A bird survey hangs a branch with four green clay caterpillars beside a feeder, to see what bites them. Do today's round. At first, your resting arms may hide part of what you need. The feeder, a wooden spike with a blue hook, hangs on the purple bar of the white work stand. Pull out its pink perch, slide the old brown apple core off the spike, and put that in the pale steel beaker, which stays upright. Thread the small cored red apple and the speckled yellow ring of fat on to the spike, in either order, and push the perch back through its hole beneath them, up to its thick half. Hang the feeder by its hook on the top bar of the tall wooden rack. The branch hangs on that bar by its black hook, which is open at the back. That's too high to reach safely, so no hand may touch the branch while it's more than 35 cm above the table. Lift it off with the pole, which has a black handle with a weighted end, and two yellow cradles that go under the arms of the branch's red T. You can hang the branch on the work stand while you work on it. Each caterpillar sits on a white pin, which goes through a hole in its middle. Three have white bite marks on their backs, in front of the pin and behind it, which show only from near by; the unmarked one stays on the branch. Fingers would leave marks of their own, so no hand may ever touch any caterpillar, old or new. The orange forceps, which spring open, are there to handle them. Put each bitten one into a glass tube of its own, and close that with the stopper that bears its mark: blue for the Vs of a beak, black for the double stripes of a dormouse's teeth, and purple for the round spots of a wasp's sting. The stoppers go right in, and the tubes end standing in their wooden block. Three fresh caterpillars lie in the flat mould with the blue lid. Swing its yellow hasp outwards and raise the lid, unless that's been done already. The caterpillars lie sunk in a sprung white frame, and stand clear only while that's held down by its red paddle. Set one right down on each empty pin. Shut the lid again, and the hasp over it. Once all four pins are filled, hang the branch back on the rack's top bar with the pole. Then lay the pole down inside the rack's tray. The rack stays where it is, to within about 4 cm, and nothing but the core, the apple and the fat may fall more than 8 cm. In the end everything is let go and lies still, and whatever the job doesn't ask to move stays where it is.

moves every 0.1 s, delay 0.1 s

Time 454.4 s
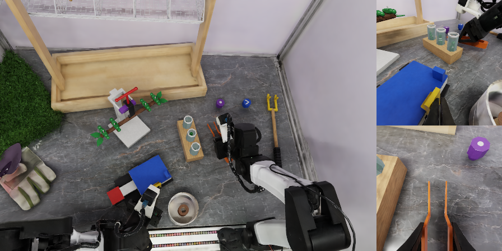C563 R554710344474573563592501538035 L501697294545528585588499453000

R500502503
R500501503502500500500
R500502502
R500503501501500500500
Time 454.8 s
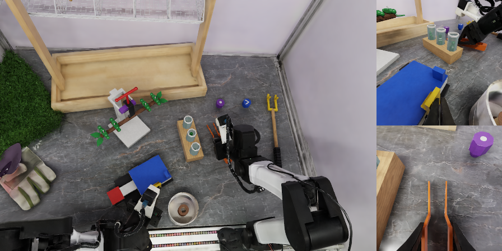C563 R554712344474573563593501538035 L501698294545528585588499453000

hold
R500498502
R500497502
R500497501
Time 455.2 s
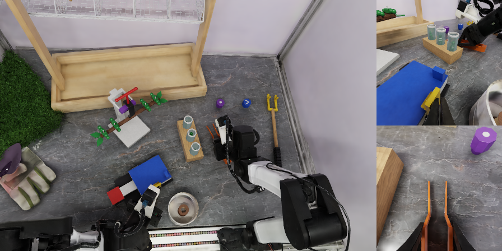C563 R554713343474573563592501538035 L501698294545528585588499453000

R500497502
R500497502
R500497501
R500498501
R500498501
R500498501
R500498501
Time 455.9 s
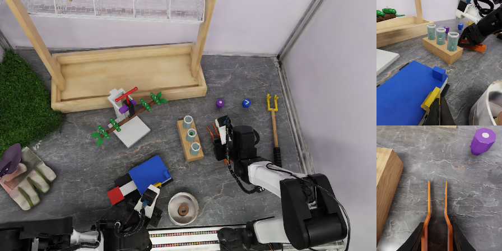C563 R554713344474573563593501538035 L501698294545528585588499453000

R500498501
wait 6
R500499501500500500523 L501496494
R500499500500500500523 L501491487
R500490500500500500512 L497478487501500499500
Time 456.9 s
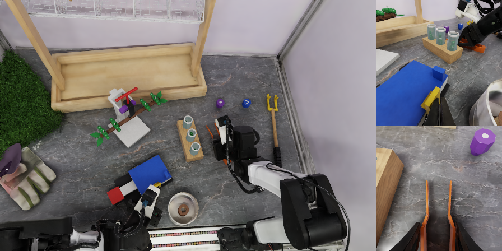C563 R554713344474573564593500538057 L501697293546529584588500452000

R500482501 L493466490
R503472500 L484457510503499497500
R506467499499501500500 L477455525505500498500
R517476493498503500500 L476463531506502500500
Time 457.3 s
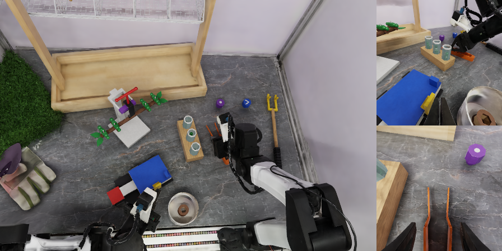C563 R554706345473570566593500538057 L499685292549524584587494451000

R527488486496505500500 L481470528506505503500
R534498483495507500500 L488474521506508503500
R536503480495507500500 L490474519505509503500
R536506478495506500500 L490474519505509502500
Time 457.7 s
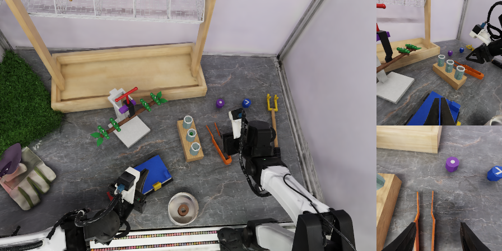C563 R562698344478568570595499530057 L491672302548517586587493452000

R536507477495506500500 L491474519505510502500
R536506478496506501500 L492472519505510501500
R535506478497505501500 L494468519506511500500
R534506479497505501500 L496463519506511498500
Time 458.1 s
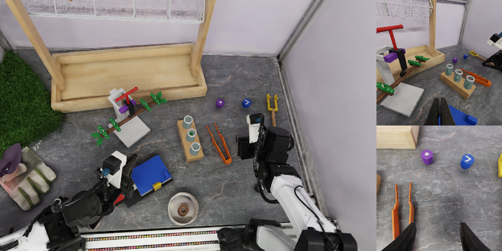C563 R576696340487568572598499519057 L483665311551513585586495450000

R533505479497504501500 L496460519507512497500
R532504480498504502500 L496460519507512496500
R531504480498504502500 L495460519507512496500
R530504480498504502480 L495458519507512496500
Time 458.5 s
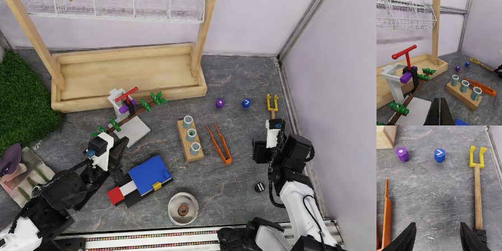C563 R593695335497567575600498506057 L476655321555507584584495446000

R530504481498504503480 L495457519508512495500
R530503482498504503489 L496459519507512495500
R527504485499503503500 L495461519507512495500
R524505489500501502500 L494457520508512495500
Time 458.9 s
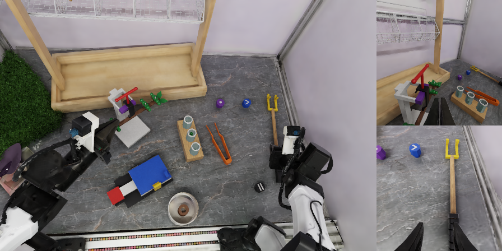C563 R605695330504567574600499496038 L471646329559502581581495441000

R522506492500501502500 L493455520509512494500
R513509496 L492453520510512493500
R507510500 L492453520511511493500
R502512503502497501500 L491453520511511493500
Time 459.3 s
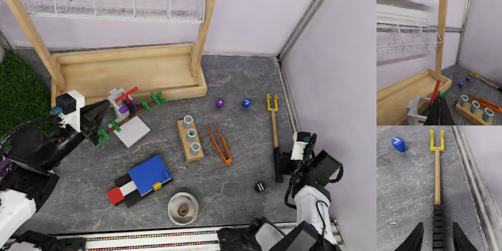C563 R611698327506568573600500492038 L465638338563496577577493437000

R500511501501497501500 L490452521512510494500
R498509500501498502500 L488452522512510494500
R498505500 L488454521511510494500
R497505499 L487455521511510494500
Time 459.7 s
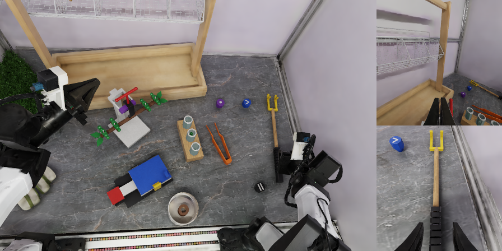C563 R612699328506567574600499493038 L460629346567489574574494433000

R497506498499498503500 L487456521511509494500
R497507498499498503500 L486457522511509495500
R497506498499498502500 L485459523510508495500
R497504499 L484460524510508495500
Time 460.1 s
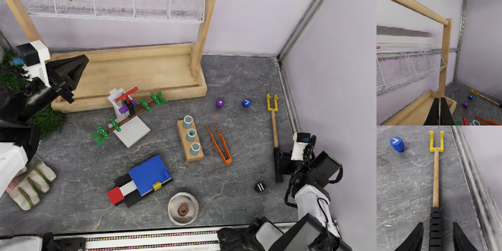C563 R612700328505566575600500493038 L454619356570481568569494428000

R498502499 L484462523510508494500
L484466522509507495500
R499502499 L486470518508507495500
L488474514507506496500
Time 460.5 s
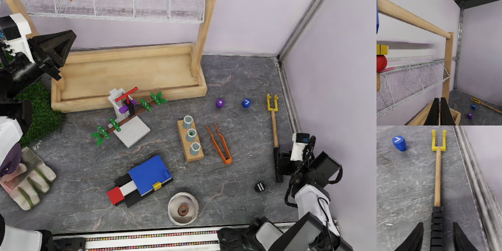C563 R611700328504566575600500495038 L447610366573471562564496423000

L490477511506505497500
L492482510505504497500
L494486507504503498500
L495489506503502498500
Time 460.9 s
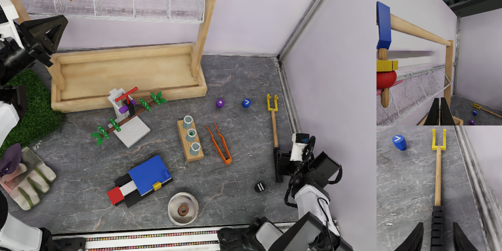C563 R611701328503567575600500495038 L444605369574467558561498421000

L495490506503502499500
L494490507503501499500
L493490508503501499500
L493492508503501499500
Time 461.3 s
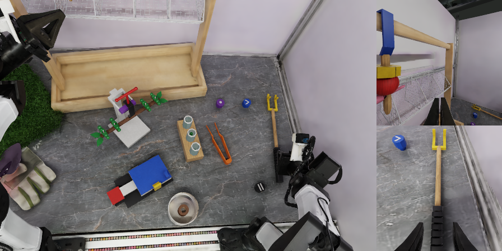C563 R611701328503567574600500495038 L443603371575465557560498420000

L493492508503501499500
L495494506
L496495504
L497496503
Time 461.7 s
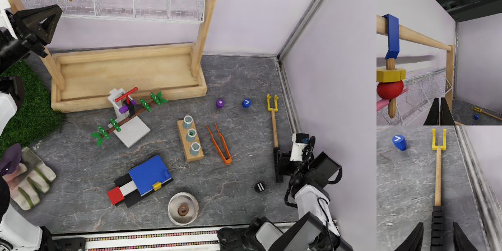C563 R611701328503567574600501495038 L442602372575464556559499419000

L498496503
L497497503
L497497503
L497498503
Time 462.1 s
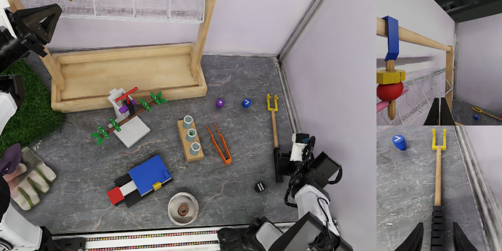C563 R611701328503567574600501495038 L442602372575463555559500419000

L498499502
hold
hold
hold
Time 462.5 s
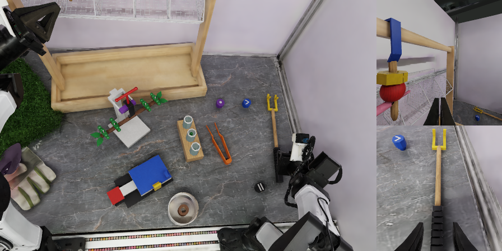C563 R611701328504567574600500495038 L441601373575463555559500419000

R501504503501500499500
R502508506503500498500
R503515506503501497500
R503515506504501497500
R504508507505501497500
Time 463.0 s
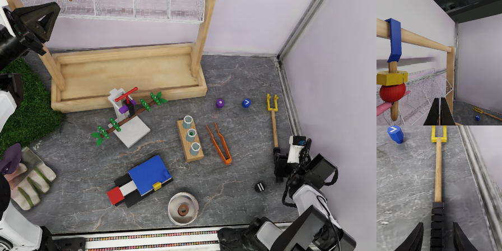C563 R610706327503568573600501494038 L441601373575463555559500419000

R505503508505500497500
R505501509505500497500
R503502507504500497500
R501503505503500498500
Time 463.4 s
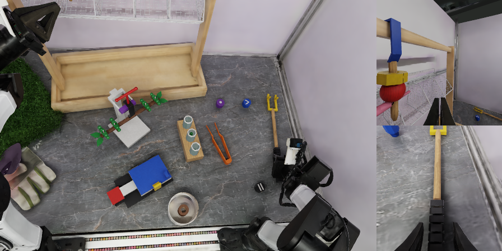C563 R611711327504567574600501494038 L441601373575463555559500419000

R500501504502500499500
R501501504
R500503503501500500500
R499503503
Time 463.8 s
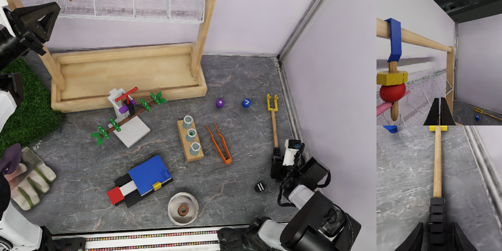C563 R611713327504568574600501494038 L441601373575463555559500419000

R500501503
R501497504
R501496504
R501496504
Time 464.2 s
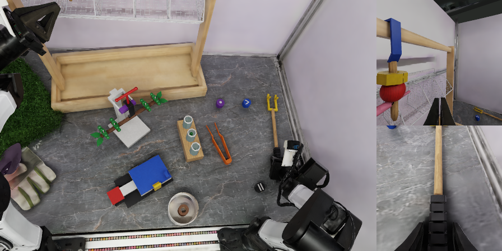C563 R610714326504568573600501494038 L441601373575463555559500419000

R501496504
R501497504
R500498503501500500462
R500499502501500500462
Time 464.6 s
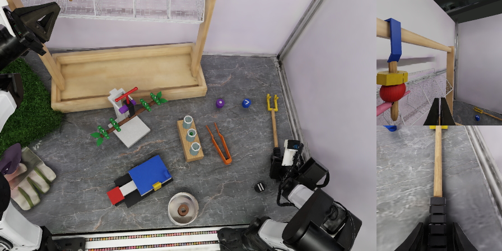C563 R610714327504567574600501494029 L441601373575463555559500419000

R500499501500500500481
R500499501500500500481
R500499501500500500481
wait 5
R500490500
R500480500
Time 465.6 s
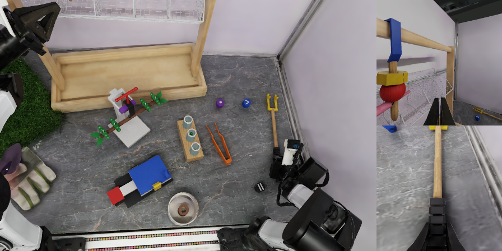C563 R610714327504567574600501493020 L441601373575463555559500419000

R497468499
R497457501501499499490
R483455497498497500490
R470459492495496501490
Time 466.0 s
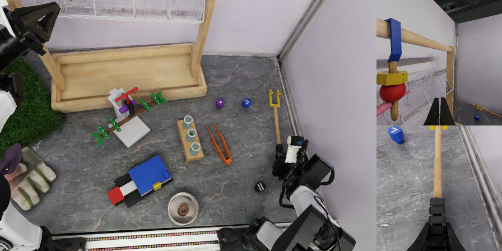C563 R609702328505566575600499495020 L441601373575463555559500419000

R453465486491494503490
R446469481488494504490
R451475479488496503490
R459480478489498502490
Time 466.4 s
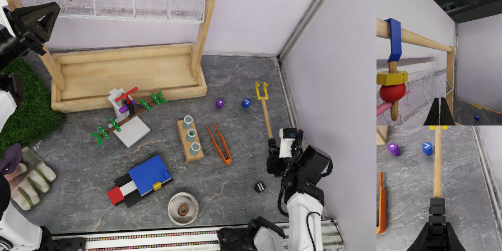C563 R594690326497569572600499505020 L441601373575463555559500419000

R466484478490500501490
R480490483492502501490
R481487485495502500490
R478484485497502499490
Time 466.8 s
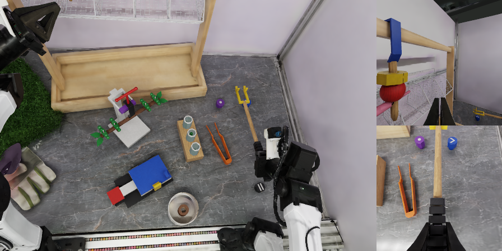C563 R582686320492575565599501511020 L441601373575463555559500419000

R470479485498499498490
R481480489
R484482488500503497490
R482484486500503497490
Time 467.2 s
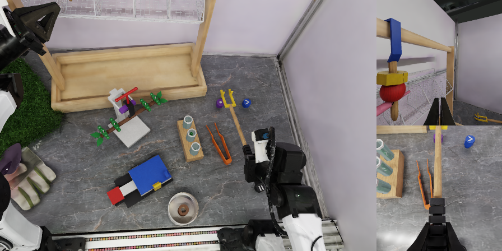C563 R571682315489578562599501517020 L441601373575463555559500419000

R475481485501501497490
R476479484503502497490
R478480483504503497490
R486483486504505497490
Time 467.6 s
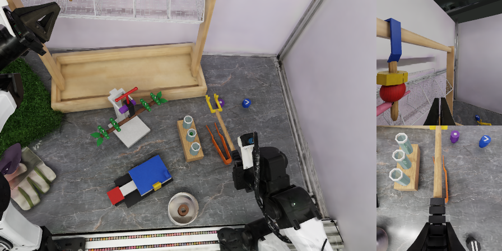C563 R559679309485579559596499526020 L441601373575463555559500419000

R487483486505505498490
R486483486506505498490
R488484488507505499490
R487484487508504500490
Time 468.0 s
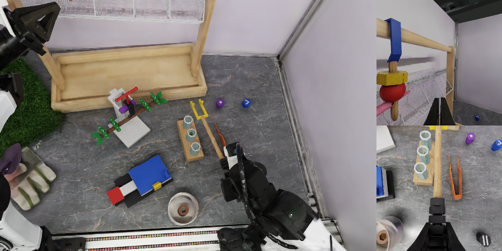C563 R550676302481578559594497534020 L441601373575463555559500419000

R486485487509505500490
R488486490509504500490
R486486489511503502490
R486486489513503503490
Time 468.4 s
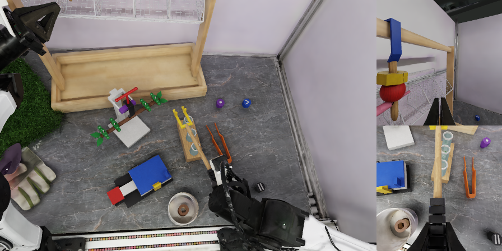C563 R541675294478576561592495540020 L441601373575463555559500419000

R486486489514501503490
R483490489515499507490
R482493489518498510490
R488494495516499509490
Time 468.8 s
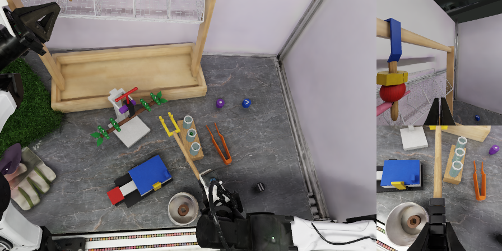C563 R534675286470571564587494548020 L441601373575463555559500419000

R488501498516498512490
R487504502516497515490
R484505504516494516490
R481499508515495516490
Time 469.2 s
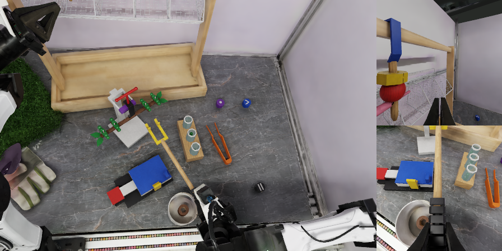C563 R530680282458562566583495556020 L441601373575463555559500419000

R479488515512497514490
R480482518510499510490
R483480519508500508490
R485484514506499506490
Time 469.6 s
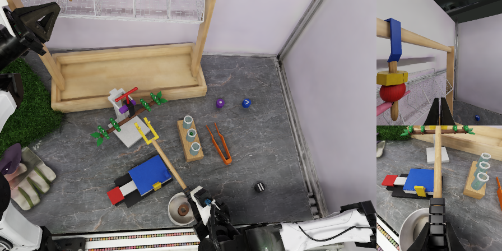C563 R524680285449552569580500560020 L441601373575463555559500419000

R489488511505499504490
R492490511504500503490
R494491512504501502490
R495492513504502502490
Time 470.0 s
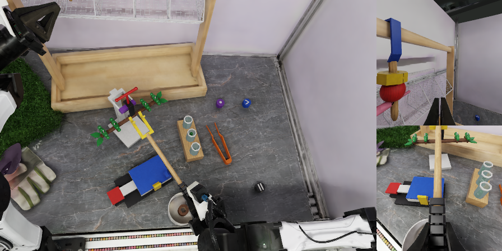C563 R521679287447550569579501561020 L441601373575463555559500419000

R495492512503502502490
R496493510503502502490
R497493507503501502490
R498493506503501503490
